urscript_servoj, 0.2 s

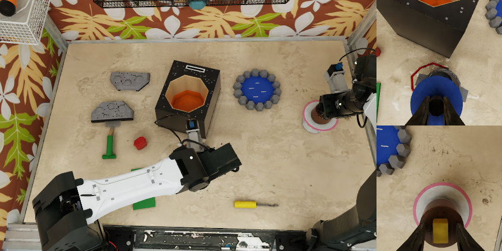R joints -14 99 77 -48 -8 -20, 388 -372 118, 34 5 -94, 14 -99 0, 41. L joints -63 99 72 -49 -32 -68, 241 21 119, 55 4 -83, 14 -99 4, 20. Camera 3 0 866, 40 6 -91, 3 -100 -5
servoj([-0.2366, 1.7339, 1.3452, -0.8408, -0.1391, -0.3429]) # right
rq_move(141) # right
servoj([-1.1044, 1.7287, 1.2596, -0.8498, -0.5535, -1.1938]) # left
rq_move(199) # left

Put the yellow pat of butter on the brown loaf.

servoj([-0.2401, 1.6324, 1.3265, -0.8676, -0.1196, -0.3072]) # right
rq_move(140) # right
servoj([-1.0885, 1.8201, 1.3194, -0.8379, -0.5555, -1.1951]) # left
rq_move(255) # left
